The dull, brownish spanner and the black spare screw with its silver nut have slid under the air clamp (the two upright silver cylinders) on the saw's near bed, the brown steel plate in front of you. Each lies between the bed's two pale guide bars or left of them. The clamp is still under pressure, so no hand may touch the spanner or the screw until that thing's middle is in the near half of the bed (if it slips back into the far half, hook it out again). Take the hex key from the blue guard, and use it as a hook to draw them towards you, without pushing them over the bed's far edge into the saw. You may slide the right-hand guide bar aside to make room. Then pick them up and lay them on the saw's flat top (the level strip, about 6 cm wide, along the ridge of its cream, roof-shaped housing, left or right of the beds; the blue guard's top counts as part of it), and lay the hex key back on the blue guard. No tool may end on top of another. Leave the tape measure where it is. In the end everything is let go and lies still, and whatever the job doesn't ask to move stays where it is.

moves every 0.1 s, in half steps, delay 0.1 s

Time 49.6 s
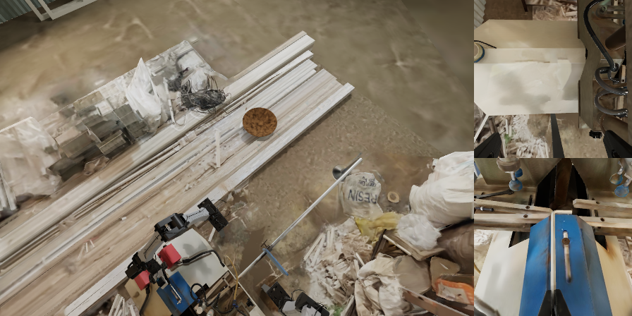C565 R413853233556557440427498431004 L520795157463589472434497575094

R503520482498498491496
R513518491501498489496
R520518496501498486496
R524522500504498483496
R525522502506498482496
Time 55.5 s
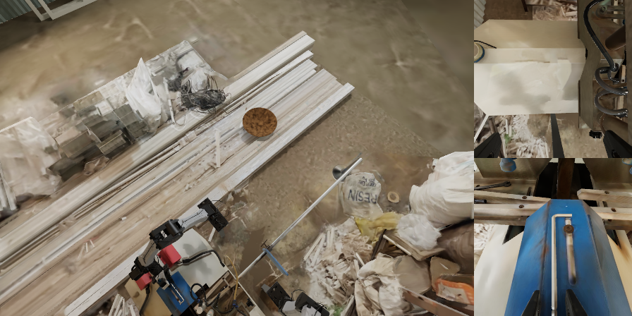C565 R413866231561552440429502430024 L520795157463589472434497575094

R496502501
R489460502498502504500
R480420504497502508500
R511426504498506510500
R540434500496510514500
R557456501499514514500
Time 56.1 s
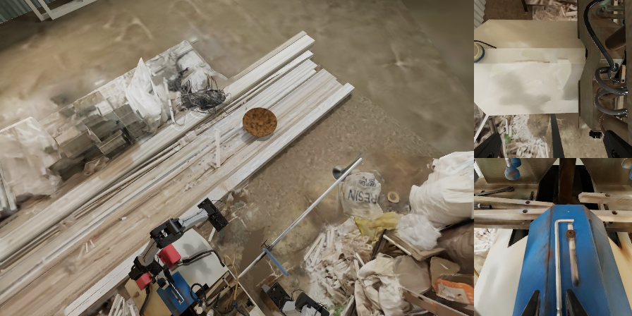C565 R415862233561552440428504431024 L520795157463589472434497575094

R563480491499516514500
R557494480499520517500
R551496480497524518500
R544490475495526522500
R539486469493528522500
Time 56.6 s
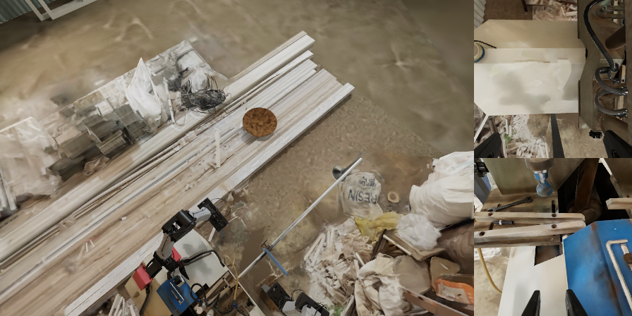C565 R434861236559554440424509435024 L520795157463589472434497575094

R537484466493530522500
R538484465491532521500
R538484465491534521500
R535480462489534520500
R533478456490540519500
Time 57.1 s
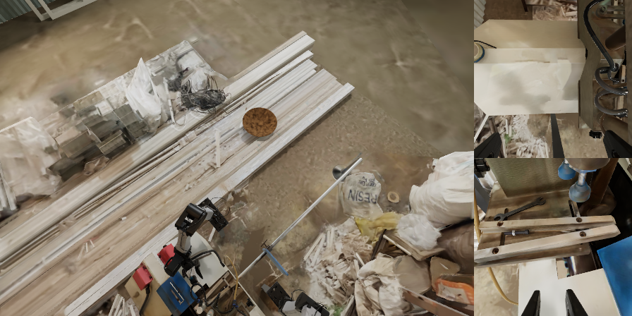C565 R454864238550560438418510444024 L520795157463589472434497575094

R532478449490548519500
R521474448490548516500
R517484446493554514500
R513494444496560514500
R498490449493552514500
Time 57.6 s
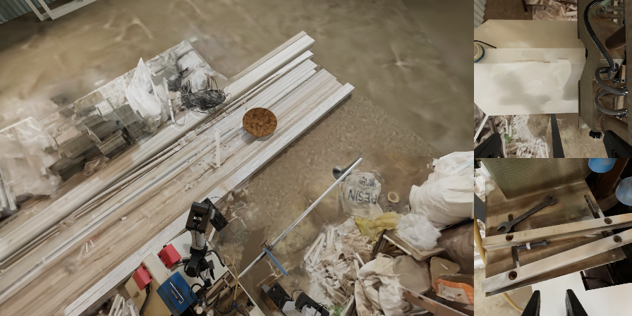C565 R469869236537568436410509458024 L520795157463589472434497575094

R500486445495554512500
R500484439498560513500
R515486434499564511500
R525482431496564511500
R516484436498568510500
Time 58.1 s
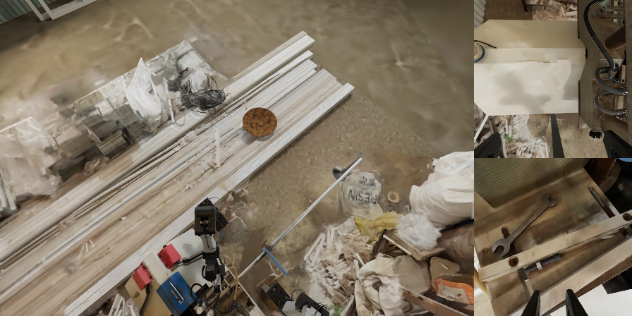C565 R479872231519575437403507479024 L520795157463589472434497575094

R510488441501570510500
R504486441501570510500
R500484439498570510500
R494484441498570510500
R491484444499568511500
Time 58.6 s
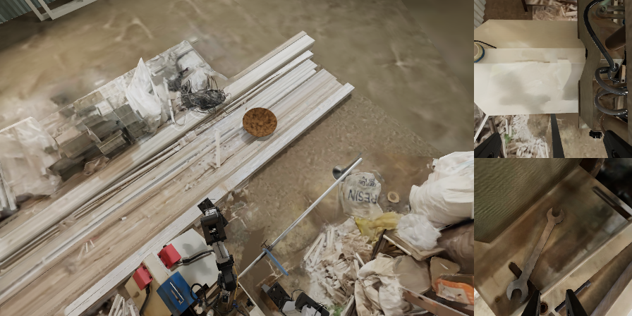C565 R489875223497581442401503509024 L520795157463589472434497575094

R490486445501566510500
R490486448499562511500
R481486463496548511500
R474488470491536511500
R468490469487526509500
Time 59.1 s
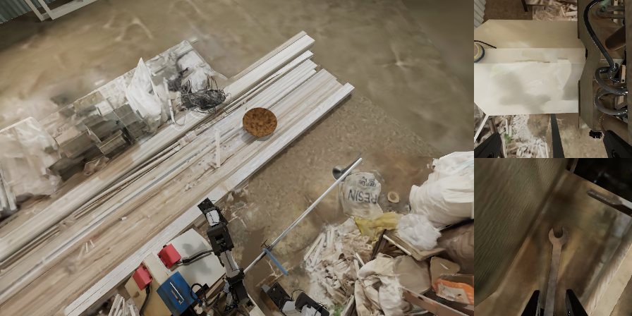C565 R492877215480585452407500538024 L520795157463589472434497575094

R472488458481520509500
R478480456480516507500
R482474460481512509500
R483472465480510507500
R484474469482508507500
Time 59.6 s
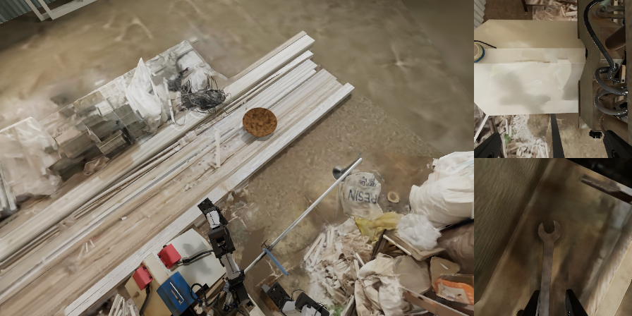C565 R491881215477586455409498542024 L520795157463589472434497575094

R483480475484508509500
R485484479485506507500
R485484479485506507500
R483484480485508507500
R483482477485508507500
R483482477485508507500
R482480476485508507500
R483480477485508507500
R483480477485508507500
R485480476485506507500
R482482476485508507500
R482480476485508507500
R483480477485506507500
R485480476485506507500
R485482476485506507500
R483482477485506507500
R483482477485506507500
R485482476485506507500
R485480476485506507500
R485480476485506507500
R485480476485506507500
R485480476485506507500
R483480475485508507500
R483482477485506507500
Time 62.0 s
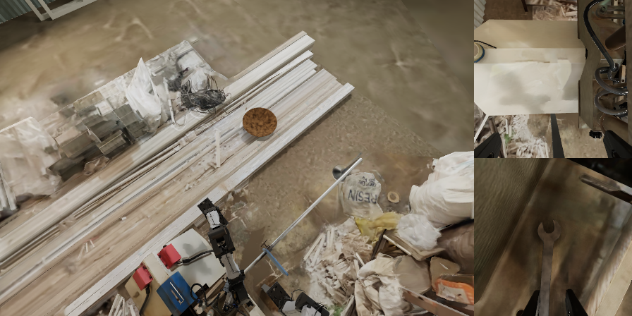C565 R491881215477586455410498543024 L520795157463589472434497575094

R487484482488506508500
R487486485490506506500
R487488488491504505500
R490488488491504505500
R490488488492504507500
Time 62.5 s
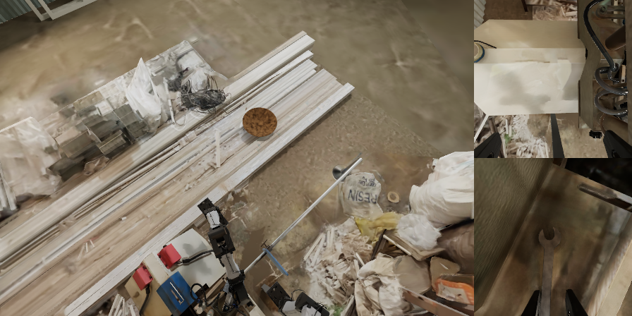C565 R491880214476585453410499543024 L520795157463589472434497575094

R488488489492504507500
R495486475490504503500
R501484465487504503500
R505482456487504503500
R503486463487504503500
R498490473490504503500
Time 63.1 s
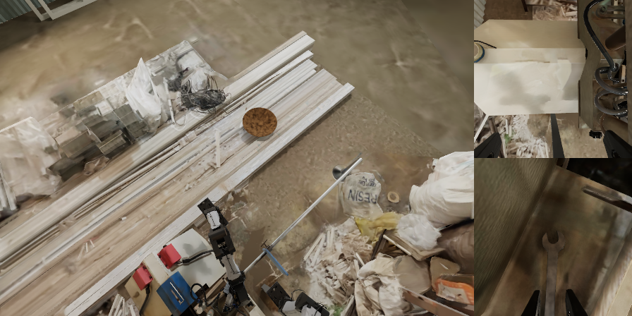C565 R491881213476585452410499543024 L520795157463589472434497575094

R491496484491504505500
R490502488494504505500
R490502488494504505500
R488502492494504505500
R486502496495504507500
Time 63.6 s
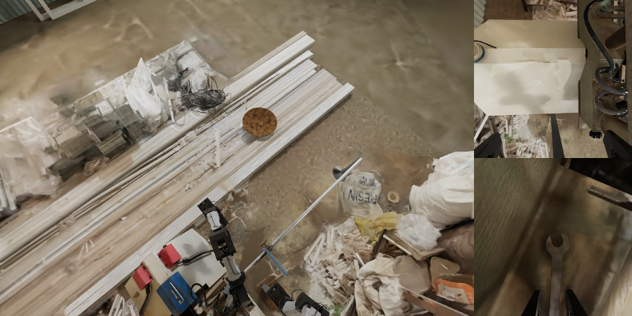C565 R492882212476584452410499543025 L520795157463589472434497575094

R486500496495504507500
R486500496495504507500
R486500496495504507500
R486500496495504507500
R487500498495504507500
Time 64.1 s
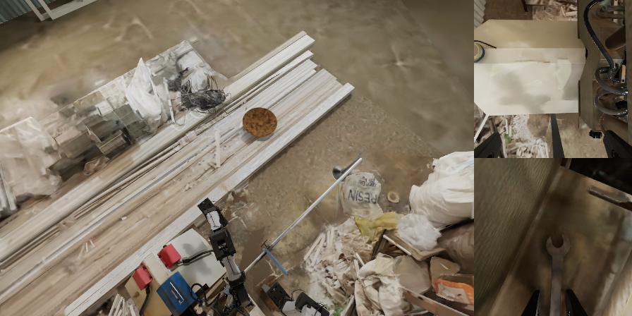C565 R492882212476584451410500543025 L520795157463589472434497575094

R487500498497504505500
R487500498497504505500
R487500498497504505500
R487500498497504505500
R487500498497504505500
R487500498497504505500
R487500498497504505500
R487500498497504505500
R489500499497504505500
R490500498498502504500
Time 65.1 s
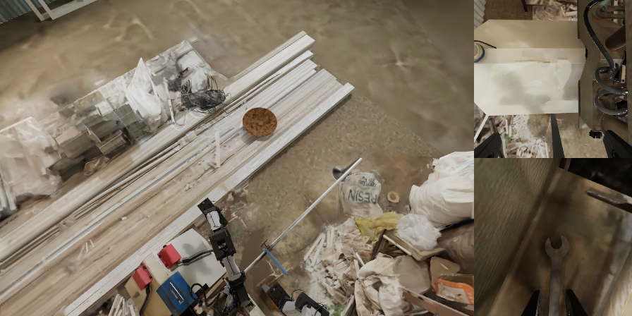C565 R491882211475583451410499544025 L520795157463589472434497575094

R493500498
R493500498
R493502498498502504475
R493506498498502504475
R493506498498502504490
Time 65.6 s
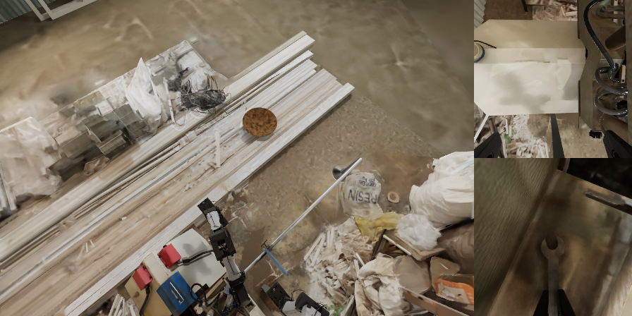C565 R491882211475583450410499544010 L520795157463589472434497575094

R494506500500502503491
R499478496497502503491
R502452490
R504438489494502502491
R502424487493502501491
R496422498489496499491
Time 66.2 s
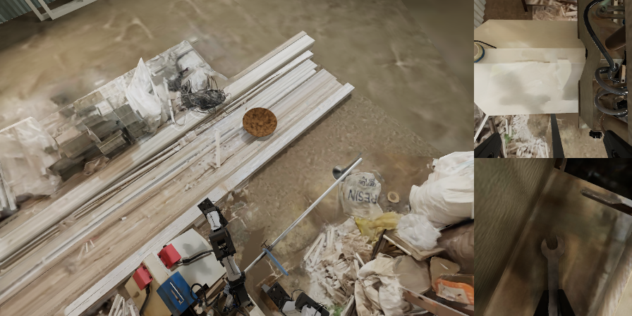C565 R490882212473584452410497544010 L520795157463589472434497575094

R492418507485488495491
R483428520480474496491
R478446532483462499491
R475456527480454499491
R487448509472450495491
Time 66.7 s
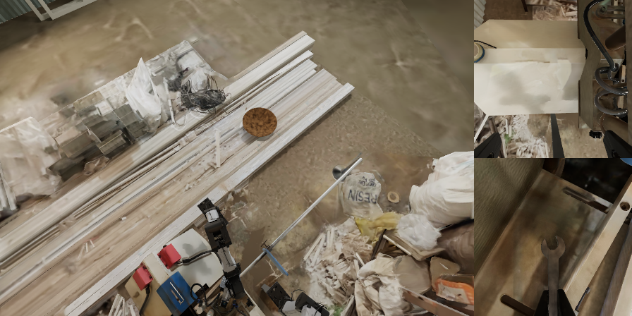C565 R487876219478583448407498537010 L520795157463589472434497575094

R490434495465446493491
R489430491462444493491
R481424484461442494491
R476422481459440496491
R473420481459438496491
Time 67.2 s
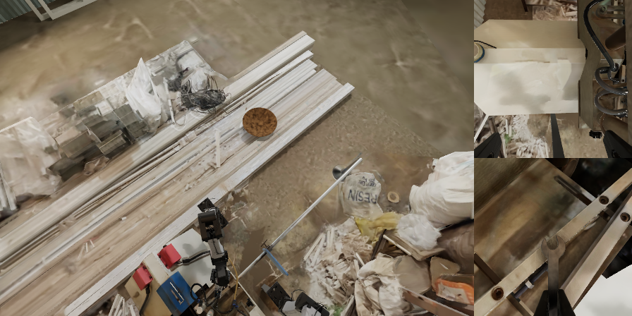C565 R478876229494580441401501512010 L520795157463589472434497575094

R473418484458438497491
R472426495462436496491
R473434505468434496491
R466428500469436498491
R463422497467438499491
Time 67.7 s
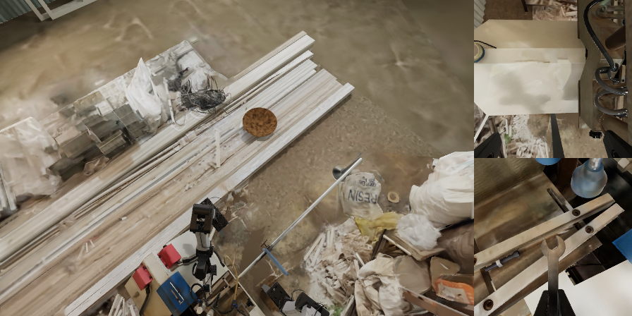C565 R463870232515572433402505483010 L520795157463589472434497575094

R466418495469442501491
R462426496474450501491
R457436505483456502491
R452452518491462502491
R450458525496468501491
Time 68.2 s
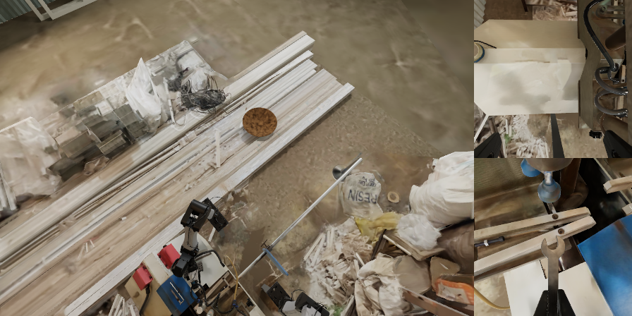C565 R450864234529567432407504464010 L520795157463589472434497575094

R450462527500470500491
R450466530503474500491
R448468532504476499491
R446468533504476499491
R446468533506478498491
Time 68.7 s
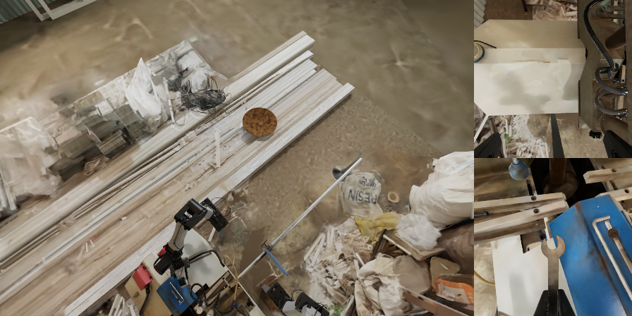C565 R432860239532572438410501455010 L520795157463589472434497575094

R445470534507480499491
R446470536507480499491
R443472535508482501491
R465478527506484500491
R464478529507486499491
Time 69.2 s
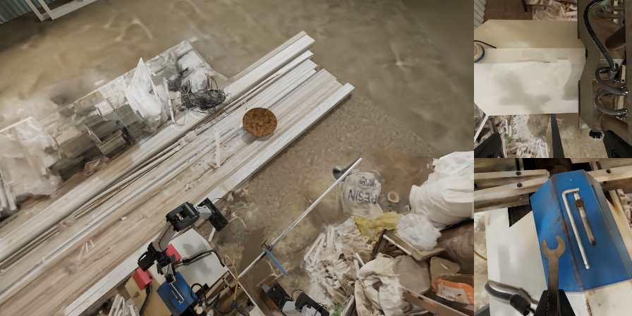C565 R417857244533576444413501450010 L520795157463589472434497575094

R458476531507486499491
R441472530508486501491
R431476530507488502491
R433482529508488501491
R451488523507488496491
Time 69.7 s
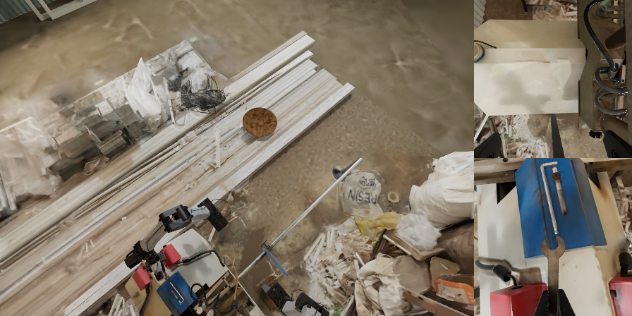C565 R401856249531581450416499446010 L520795157463589472434497575094

R465500509506490495491
R479506500502492493491
R483508493500494494491
R488504492499494493491
R493502495498496494491
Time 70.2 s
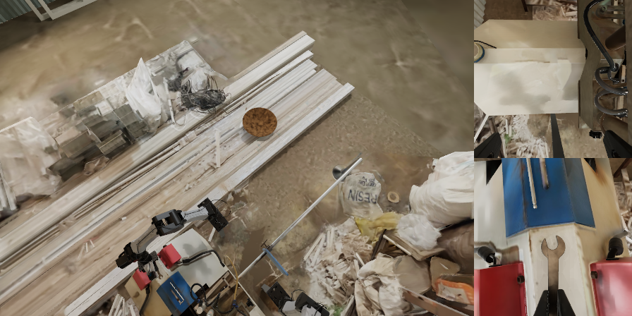C565 R392860250533583455418501443010 L520795157463589472434497575094

R500500497496498495491
R506500500
R506502498
R507508499
R508512501496498495491
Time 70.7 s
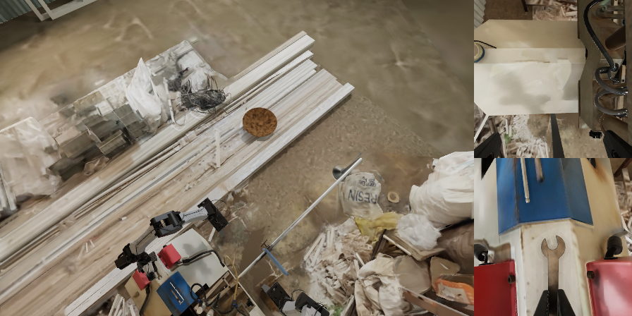C565 R390862249533583455418501442010 L520795157463589472434497575094

R511506498496498493491
R515500495496500493491
R512494495495500494491
R512490495495500494491
R513488497496500493491
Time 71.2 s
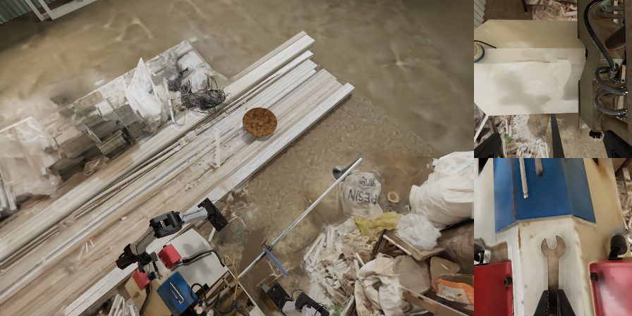C565 R390865249533583455419501442010 L520795157463589472434497575094

R513488497496500493491
R513486497496500493491
R513488497496500493491
R513488497496500493491
R513486497496500493491
R513486497496500493491
R513486497496500493491
R513486497496500493491
R513486497496500493491
R513488497496500493491
R512488495495500494491
R509488495496500495491
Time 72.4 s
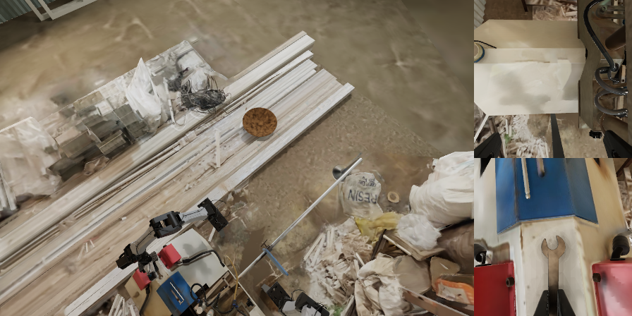C565 R391865249534583455419502442010 L520795157463589472434497575094

R506490495
R506490495
R505490496
R505490496
R505490496
R505490496
R505490496
R505490496
R502492496
R500492497
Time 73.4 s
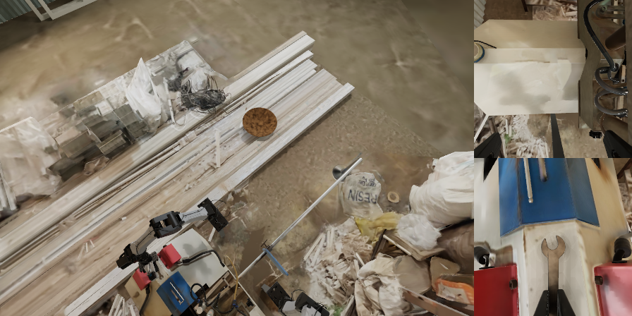C565 R392864249535582454419503442010 L520795157463589472434497575094

R500492497
R499494498
R493494495
R486494493497500503491
R482496489
R481502487
R482512489
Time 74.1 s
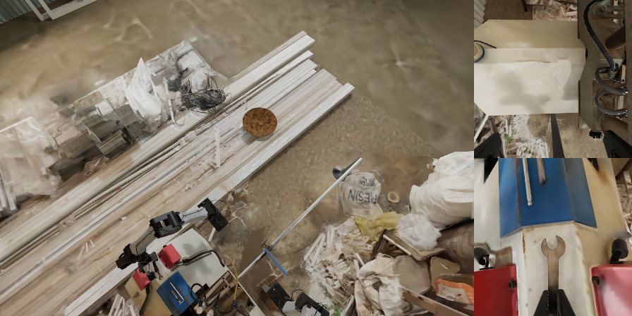C565 R392863249535581454419503442010 L520795157463589472434497575094

R489516494
R492516497
R495516497
R495518497
R496520498
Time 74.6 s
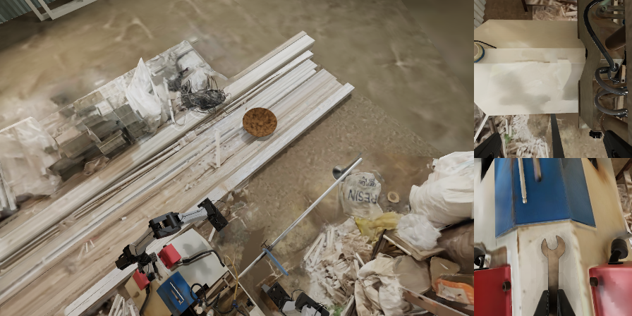C565 R391865248535581454419502442010 L520795157463589472434497575094

R497524500
R497526500
R497526500
R500500500
hold
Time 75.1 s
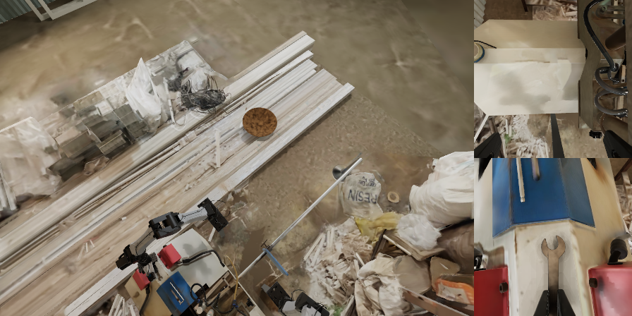C565 R391865248535581453418502442010 L520795157463589472434497575094

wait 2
R498502501500500500540
R498502501500500500540
R500500500500500500540
R500500500500500500514
R500500500500500500507
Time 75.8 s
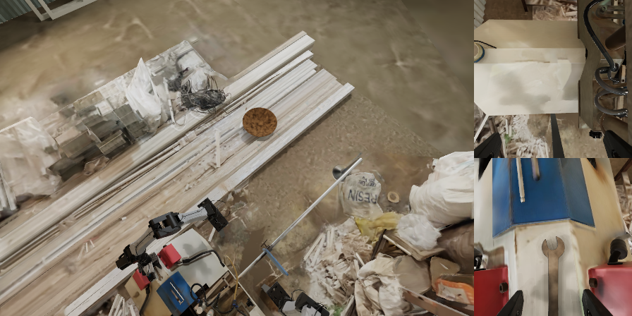C565 R391865248535581453418502442057 L520795157463589472434497575094

hold
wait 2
R497458500498500501500
R494414502495500504500
R522418495493500504500
R548430485488500505500
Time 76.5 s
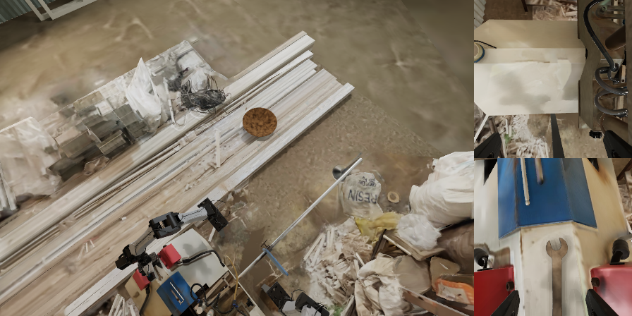C565 R391862248536581454419503442061 L520795157463589472434497575094

R577456482487500500500
R587480475489500499500
R583492468489502499500
R575492467486504502500
R539484472487504506500
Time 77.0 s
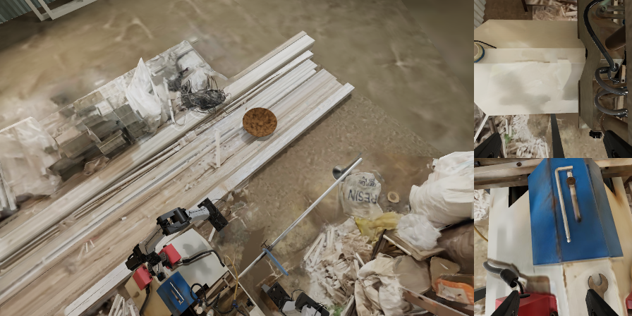C565 R408858247540578452419505441061 L520795157463589472434497575094

R538482470485504507500
R545484469484506506500
R569490472487504503500
R547484472487502503500
R544482468485504505500
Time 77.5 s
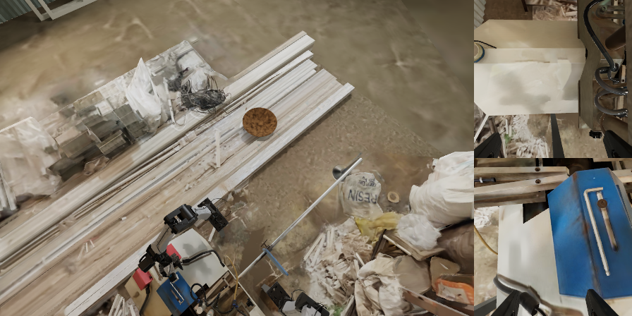C565 R423859246542576450419506441061 L520795157463589472434497575094

R546486468484506503500
R566490472486506502500
R549484471487504503500
R542484466485506505500
R545486464484508506500
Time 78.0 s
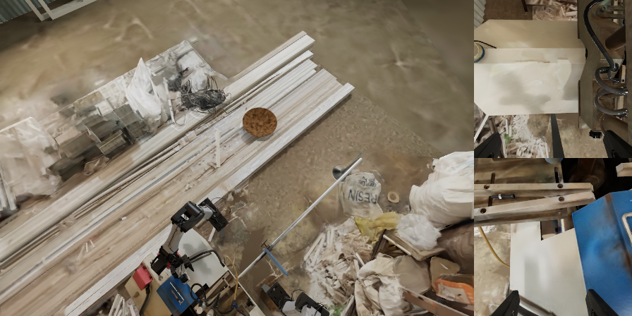C565 R436860244543574448419506441061 L520795157463589472434497575094

R559494470487508506500
R571492466485506505500
R561490461484508506500
R557488459482510507500
R559490455484512509500
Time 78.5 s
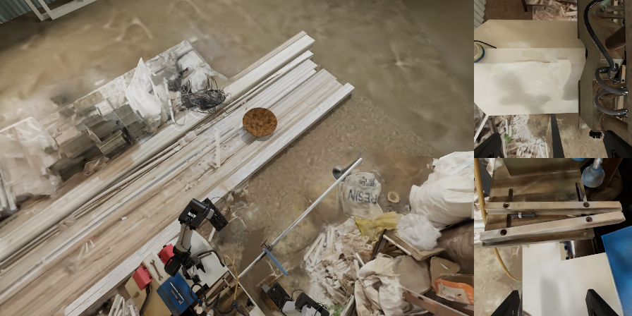C565 R453862242546571447420507441061 L520795157463589472434497575094

R559492452485512510500
R549492450485512510500
R543496439488512513500
R539502429489512515500
R535506430490510516500
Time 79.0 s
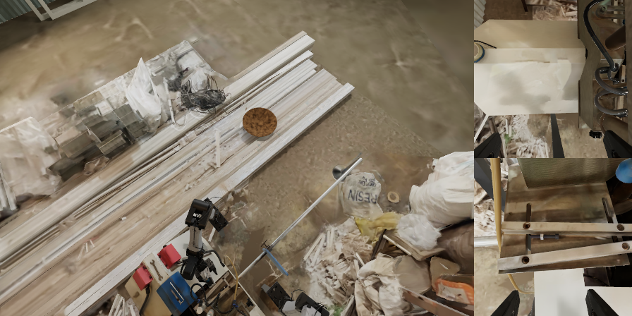C565 R469865239546572447421506439061 L520795157463589472434497575094

R532514433494510518500
R526508432494512518500
R525504434492510518500
R516500442490510516500
R505504448490510513500
